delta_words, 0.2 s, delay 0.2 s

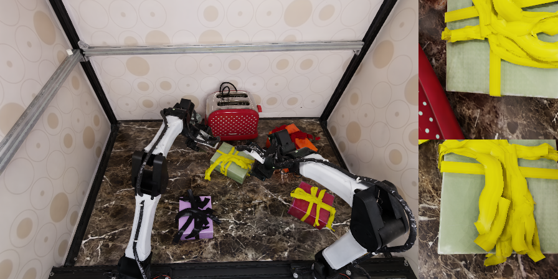R 186 750 492, -42 81 40, 53 -14 84, 71. L -7 751 607, 61 78 10, -47 46 -75, 70. Camera 877, 0 77 64, 100 0 0

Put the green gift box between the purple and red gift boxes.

R right 9 down 69 away 16 tipaway 0 close 1 L right 16 down 66 away 18 cw 1 close 1
